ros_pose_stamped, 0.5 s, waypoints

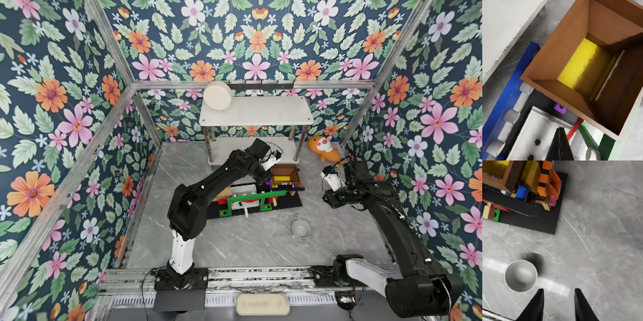R 248 -275 201, 39 15 -91, 35 -94 0, 30. L 366 -34 186, 28 -45 -85, -84 -54 1, 0. Camera -125 84 908, 63 -1 -78, -2 -100 0
right_pose: {position: {x: 0.2480, y: -0.2751, z: 0.2008}, orientation: {x: -0.961, y: -0.172, z: -0.212, w: 0.039}}
right_gripper: {position: 0.0299}
left_pose: {position: {x: 0.3663, y: -0.0342, z: 0.1856}, orientation: {x: 0.844, y: -0.459, z: 0.241, w: 0.138}}
left_gripper: {position: 0.0000}

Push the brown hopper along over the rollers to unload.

right_pose: {position: {x: 0.2851, y: -0.2609, z: 0.2190}, orientation: {x: -0.970, y: -0.087, z: -0.228, w: 0.019}}
right_gripper: {position: 0.0222}
left_pose: {position: {x: 0.3450, y: -0.0045, z: 0.1992}, orientation: {x: 0.855, y: -0.475, z: 0.180, w: 0.106}}
